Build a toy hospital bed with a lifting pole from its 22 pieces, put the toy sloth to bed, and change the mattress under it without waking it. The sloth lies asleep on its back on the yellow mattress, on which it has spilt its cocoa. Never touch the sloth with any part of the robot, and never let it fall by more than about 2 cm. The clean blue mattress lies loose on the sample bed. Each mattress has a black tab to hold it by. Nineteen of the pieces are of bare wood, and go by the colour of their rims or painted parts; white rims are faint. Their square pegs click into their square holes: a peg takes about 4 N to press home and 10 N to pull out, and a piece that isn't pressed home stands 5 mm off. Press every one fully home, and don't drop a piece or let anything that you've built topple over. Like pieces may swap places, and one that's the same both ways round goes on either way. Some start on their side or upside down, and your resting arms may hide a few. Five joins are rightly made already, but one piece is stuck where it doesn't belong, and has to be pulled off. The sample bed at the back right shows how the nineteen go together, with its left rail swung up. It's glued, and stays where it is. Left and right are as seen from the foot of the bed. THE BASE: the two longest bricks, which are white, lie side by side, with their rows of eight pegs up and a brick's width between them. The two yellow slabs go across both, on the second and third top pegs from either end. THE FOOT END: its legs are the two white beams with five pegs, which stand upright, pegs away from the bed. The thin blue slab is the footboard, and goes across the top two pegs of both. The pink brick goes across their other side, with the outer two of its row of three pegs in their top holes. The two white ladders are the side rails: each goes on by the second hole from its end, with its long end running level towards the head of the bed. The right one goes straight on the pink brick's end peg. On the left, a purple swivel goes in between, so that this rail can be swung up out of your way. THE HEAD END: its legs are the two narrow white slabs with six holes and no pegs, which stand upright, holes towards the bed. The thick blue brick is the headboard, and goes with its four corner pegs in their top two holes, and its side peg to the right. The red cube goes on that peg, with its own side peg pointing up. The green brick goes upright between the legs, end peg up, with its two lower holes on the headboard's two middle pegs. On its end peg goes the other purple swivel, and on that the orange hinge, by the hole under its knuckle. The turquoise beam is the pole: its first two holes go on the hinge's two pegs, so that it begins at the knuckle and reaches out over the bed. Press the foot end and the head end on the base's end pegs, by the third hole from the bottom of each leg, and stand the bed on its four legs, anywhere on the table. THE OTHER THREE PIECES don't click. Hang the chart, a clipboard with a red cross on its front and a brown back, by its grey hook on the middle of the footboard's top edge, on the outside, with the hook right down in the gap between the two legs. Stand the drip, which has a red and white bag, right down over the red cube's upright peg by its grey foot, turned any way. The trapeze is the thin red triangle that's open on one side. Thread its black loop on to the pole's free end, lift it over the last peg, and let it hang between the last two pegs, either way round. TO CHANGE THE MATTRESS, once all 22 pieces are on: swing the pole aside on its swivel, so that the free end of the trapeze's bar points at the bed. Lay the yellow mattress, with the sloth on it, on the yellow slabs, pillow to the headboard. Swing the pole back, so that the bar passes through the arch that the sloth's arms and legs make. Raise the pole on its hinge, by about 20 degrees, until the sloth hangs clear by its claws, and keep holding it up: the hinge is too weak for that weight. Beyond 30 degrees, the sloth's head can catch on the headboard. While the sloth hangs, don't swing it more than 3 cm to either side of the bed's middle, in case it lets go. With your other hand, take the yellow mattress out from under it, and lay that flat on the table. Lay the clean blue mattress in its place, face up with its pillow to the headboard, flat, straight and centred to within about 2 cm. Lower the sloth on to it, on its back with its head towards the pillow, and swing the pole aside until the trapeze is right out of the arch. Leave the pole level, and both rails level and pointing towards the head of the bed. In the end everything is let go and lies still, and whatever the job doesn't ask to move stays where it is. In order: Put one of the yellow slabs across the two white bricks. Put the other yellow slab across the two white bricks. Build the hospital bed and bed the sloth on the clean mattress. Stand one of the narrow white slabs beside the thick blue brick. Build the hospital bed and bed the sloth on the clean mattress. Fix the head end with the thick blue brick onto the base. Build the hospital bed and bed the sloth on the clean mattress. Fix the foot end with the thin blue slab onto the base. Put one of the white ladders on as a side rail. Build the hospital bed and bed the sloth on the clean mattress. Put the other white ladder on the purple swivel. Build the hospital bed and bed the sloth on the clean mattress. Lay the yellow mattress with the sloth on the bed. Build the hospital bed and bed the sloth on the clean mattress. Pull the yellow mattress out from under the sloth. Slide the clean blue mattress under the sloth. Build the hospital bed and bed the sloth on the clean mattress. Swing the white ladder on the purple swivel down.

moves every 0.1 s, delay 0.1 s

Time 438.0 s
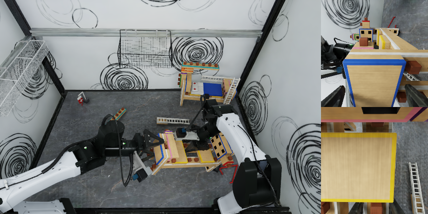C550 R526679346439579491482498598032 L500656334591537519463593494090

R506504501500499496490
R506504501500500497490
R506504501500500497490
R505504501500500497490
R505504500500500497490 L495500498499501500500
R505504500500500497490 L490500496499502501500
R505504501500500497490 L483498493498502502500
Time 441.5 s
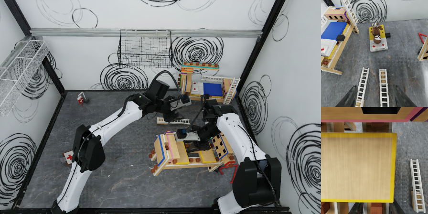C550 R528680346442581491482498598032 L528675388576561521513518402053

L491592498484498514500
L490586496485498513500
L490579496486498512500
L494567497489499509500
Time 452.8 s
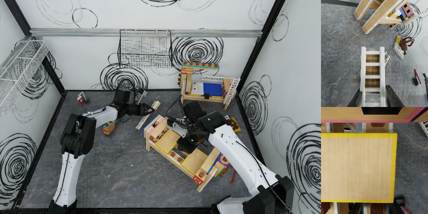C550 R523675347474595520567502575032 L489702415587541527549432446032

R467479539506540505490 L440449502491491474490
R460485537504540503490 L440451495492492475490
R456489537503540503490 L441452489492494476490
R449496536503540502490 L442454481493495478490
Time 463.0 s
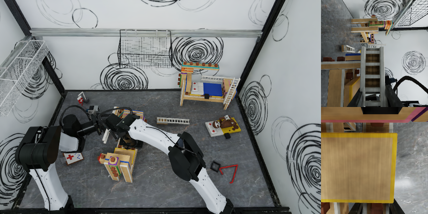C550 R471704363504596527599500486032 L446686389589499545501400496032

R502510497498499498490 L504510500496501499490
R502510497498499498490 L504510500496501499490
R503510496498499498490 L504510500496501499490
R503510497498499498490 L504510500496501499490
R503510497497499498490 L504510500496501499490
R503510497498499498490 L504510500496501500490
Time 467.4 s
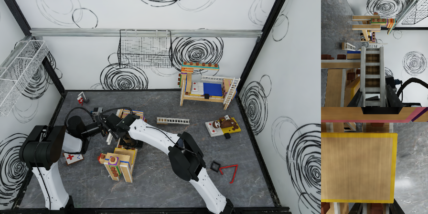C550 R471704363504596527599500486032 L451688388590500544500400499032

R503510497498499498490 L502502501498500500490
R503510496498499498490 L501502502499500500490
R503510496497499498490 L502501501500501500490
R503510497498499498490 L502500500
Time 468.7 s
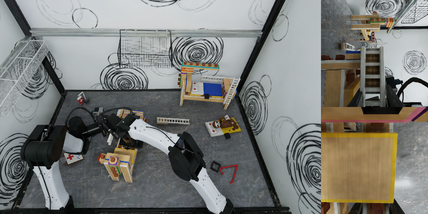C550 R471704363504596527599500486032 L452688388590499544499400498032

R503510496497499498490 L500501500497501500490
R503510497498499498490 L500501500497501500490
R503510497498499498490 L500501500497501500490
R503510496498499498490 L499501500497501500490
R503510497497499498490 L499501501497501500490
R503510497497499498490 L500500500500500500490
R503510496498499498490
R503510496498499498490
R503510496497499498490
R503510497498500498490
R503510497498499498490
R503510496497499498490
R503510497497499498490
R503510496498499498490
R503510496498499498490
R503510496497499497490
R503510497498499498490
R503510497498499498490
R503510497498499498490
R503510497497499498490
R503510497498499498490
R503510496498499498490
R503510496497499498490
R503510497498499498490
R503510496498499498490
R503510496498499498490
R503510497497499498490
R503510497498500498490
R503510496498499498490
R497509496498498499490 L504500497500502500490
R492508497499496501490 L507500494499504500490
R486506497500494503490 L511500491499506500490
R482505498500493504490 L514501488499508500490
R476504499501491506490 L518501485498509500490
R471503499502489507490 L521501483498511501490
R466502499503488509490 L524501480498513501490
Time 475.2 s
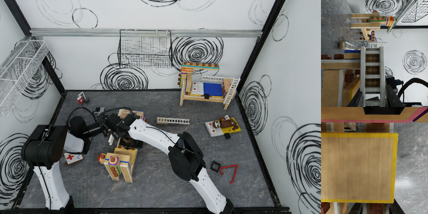C550 R471704363504596527599500486032 L453688388590499543499400499032

R473504499502490507490 L529490470499520501490
R473504499502490507490 L529490470500520501490
R474504499502490507490 L529490470502520500490
R474504499502490507490 L529490470504520500490
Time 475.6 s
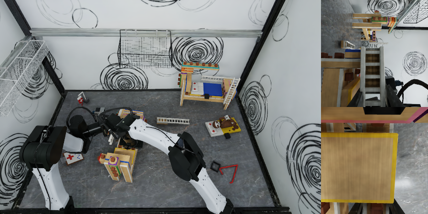C550 R471704363504596527599500486032 L453688388590501543500400502032

R473504499502490507490 L529490470504520500490
R474504499502490507490 L529490470504520500490
R473504499502490507490 L529490470504520500490
R473504499502490507490 L529490470504520500490
R474504499502490507490 L529490470504520500490
R473504499502490507490 L529490470504520500490
R473504499502490507490 L529490470504520500490
R473504499502490507490 L529490470504520500490
R478504499501492506490 L525491474505517500490
R483503499501493504490 L521492478505515500490
R488503499500495503490 L517492482505512500490
R492503499500496501490 L514493485505510500490
R492503499500496501490 L514493485505510500490
R496503499499497500490 L511493488505508500490
R499503499499498499490 L509494491505506500490
R501503498498499499490 L507494493506505500490
R501503498 L507494493506505500490
R503503498498500498490 L505494495505504500490
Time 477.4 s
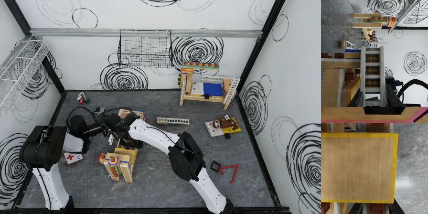C550 R471704363504596527599500486032 L453688388590501543500400501032

R504503498498500498490 L503494497505502500490
R506503498498501497490 L500494499505501500490
R508503498497502497490 L499495500505500500490
R507503497497501497490 L499495500505500500490
R506503496497501497490 L500494500505500500490
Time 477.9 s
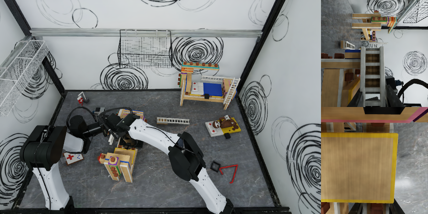C550 R471704363504596527599500486032 L453688388590500543500400500032

R506503496497501497490 L500494500504500500490
R506503496497501497490 L500494500504500500490
R506503496497501497490 L500494499504500500490
R506503496497501497490 L500494500504500500490
R506503496498501497490 L500494499504500500490
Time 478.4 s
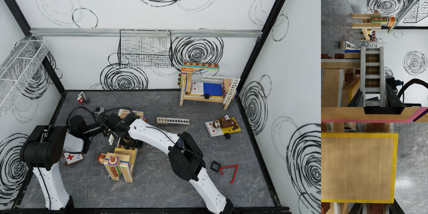C550 R471704363504596527599499486032 L453688388590500543500400500032

R506503496498501497490 L500494500504500500490
R506503496498501497490 L500494499504500500490
R506503496498501497490 L500494499504500500490
R506503496498501497490 L500494499504500500490
R506503496498501497490 L500494499504500500490
R506503496498501497490 L500494499504500500490
R506503496498501497490 L500494500504500500490
R506503496498501497490 L500494500504500500490
R506503497498501497490 L500494500504500500490
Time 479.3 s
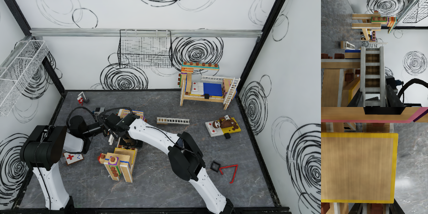C550 R471704363504596527599499486032 L453688388590500543500400500032

R506503496498501497490 L500494500504500500490
R506502496498501498490 L500494500504500500490
R506503496498501498490 L500495500504501500490
R506503496498501498490 L500495500504501500490
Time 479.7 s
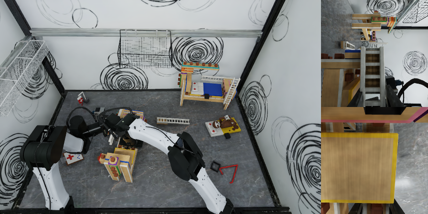C550 R471704363505596526599499486032 L453688388590500543500400500032

R506503496498501498490 L500495500504501500490
R506503496498501498490 L500495500503500500490
R506503496498501498490 L500494500503500500490
R506503496498501498490 L500495500503500500490
R506502497 L500495500503500500490
R506500497 L500496500
R506497498 L500498500501500500490
R506494498499501498490 L500500500
R507493498 L500501500500500500490
R506493499 L500500500
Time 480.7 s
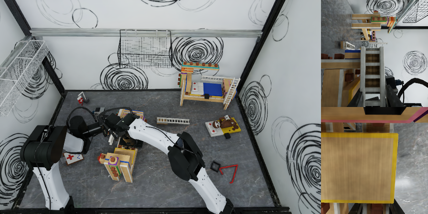C550 R471704363505596526599499486032 L453688388590500543500400499032

R505493499
R505493499500501498531 L500500500500500500531
R505493500500501499531 L500500500500500500531
R505493500500501499527 L499500501500500500527
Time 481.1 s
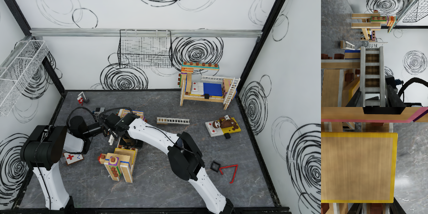C550 R473704362508597524599496486047 L453688388590499543500400498047

R494492507504501504500 L499502501
R492491509505501505500 L499504501
R492491509505501505500 L499504501497500500500
R492491509505501505500 L499505501497500500500
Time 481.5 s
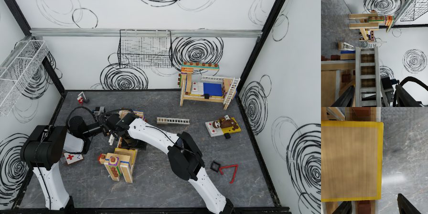C550 R475704361510597521599493486061 L453687388590498543500400496061

R492492509505501504500 L499505501496500500500
R492491509505501504500 L499506501496500500500
R492491509505501504500 L499506501495500500500
R492491509505500504500 L499506501495500500500
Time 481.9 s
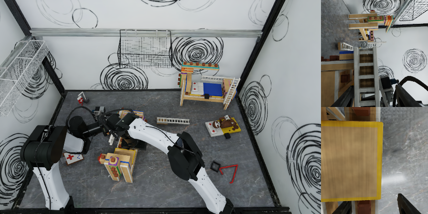C550 R475704361510597521599493486061 L453687388590498543500400495061

R492491509505500504500 L499506501495500500500
R492492509505500504500 L499506501495500500500
R492492509505500504500 L499506501495500500500
R492491509505500504500 L500506501495500500500
R492491509505500504500 L500505501496500500500
R492491509505500504500 L500504501
R492492509505500504500 L500502501
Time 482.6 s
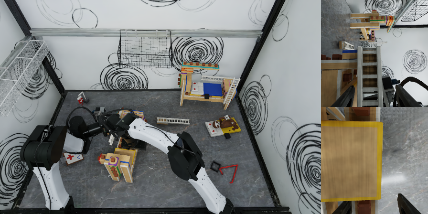C550 R475704361510597521599493486061 L453688388590499543500400498061

R492492509505500504500 L500502501
R492492509505500504500 L500502501
R492492509505500504500 L499502501
R492492509505500504500 L499502501
R492492509505500504500
R493492508505500504500
R494493507504500504500
R495494505503500503500
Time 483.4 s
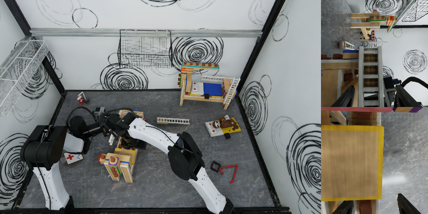C550 R474704361510597522599493485061 L453688388590499543500400498061

R496495504503500503500
R496495503502500502500
R496495503502500502500
R497495503
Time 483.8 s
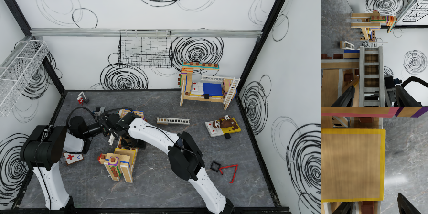C550 R474704362509597523599494485061 L453688388590499543500400499061

R497496503
R498496502
R498496502
R499492500501500501500 L496500497500501500500
R501488498500500499500 L492500494501502500500
R501481496 L484501491501502501500
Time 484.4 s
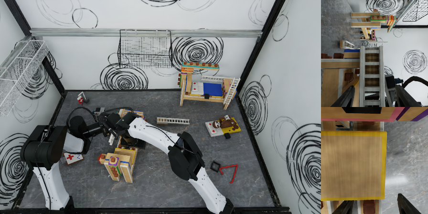C550 R473703362508597524599495485061 L453688387591499542500400499061

R503477494 L477502489
R502475493500501499500 L470505491502497504500
R501471494501501500500 L468506494505495507500
R497465497504501505500 L467503505510491513500
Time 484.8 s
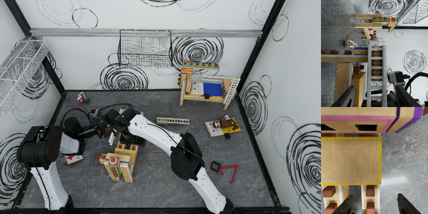C550 R473695362507597525599497485061 L446691386590501543501400501061

R495466498506500507500 L467499513514488519500
R498469496506500508500 L466497518517487525529
R498463496507500510500 L463496522519487529529
R500467495506500508500 L459497519518488534516
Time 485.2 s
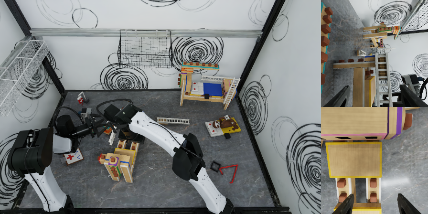C550 R473688363504596527599501484061 L436692390584510553517402492082

R499477496504499506500 L457499513517489538500
R498489496503499503500 L457500503515493541500
R497495497 L458501496514496543500
R497495497 L459505487512501544500
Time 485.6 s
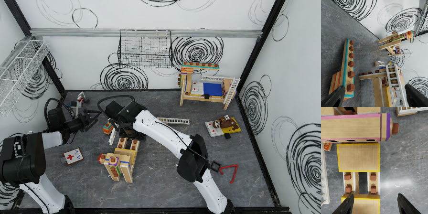C550 R474683362500595530599505484061 L423690395572527564549415480090

R496494497502499503500 L461508480510504545500
R496493497502499503500 L463511472507509545500
R496493497502499503500 L466512467506512545500
R496492497502499503500 L468514461504517544500
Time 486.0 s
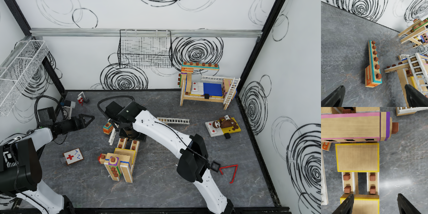C550 R474683362501596530599504484061 L411693391559548565577443472090

R496492497502499503500 L470516457502520543500
R496492497502499503500 L473518453500525540500
R496492497502499503500 L475519451499528538500
R496492497502499503500 L479518448497531534500
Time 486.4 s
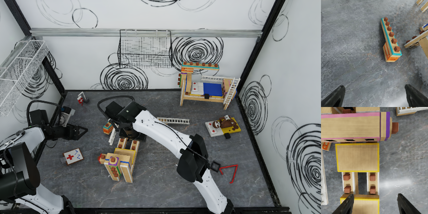C550 R474683362501595530599504484061 L401699380547568556587475457090

R496493497502500503500 L482517446496533532500
R498493498 L485513448496532526500
R499495500 L487509450496531522500
R500498501 L491507457496527517500
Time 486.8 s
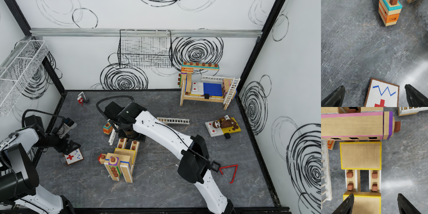C550 R473682361499595531599507485061 L395706367541582541575495434090

L494506462496524513500
L500509473497518509500
L504513481498512505500
L506511486498507502500
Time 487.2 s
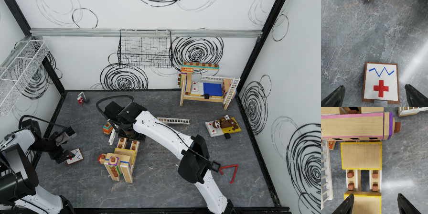C550 R473682361498595531599507485061 L392709359537587531561502420090

L506508488498504501500
L504503491
L504502492
L504502491
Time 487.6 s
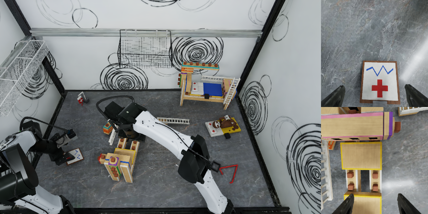C550 R473682361498595531598507484061 L392711358537588530558503419090

L505502491
L505502491498501499500
L505502491497501499500
L505502490497501499500
L505502490497501499500
L505502490497501499500
L505502490497501499500
L505502490497501499500
L505501491498501498500
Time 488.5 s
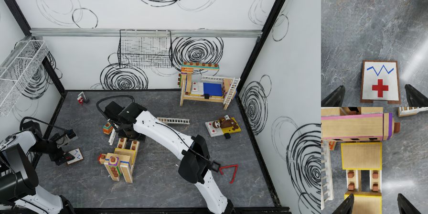C550 R473681361498595531598507484061 L392711358536588530558504419090

L504500493
L503498496
L503498498
L503498498
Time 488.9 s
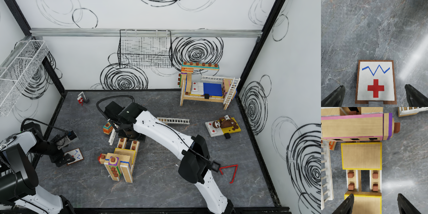C550 R473681361498595531598507484061 L393712356537589527557501418090

L502497498
L502497499
L502497499
L502497499
L502497499
L502497499
L502497499
L502497499
L502497500
L501497500
L501498501
hold
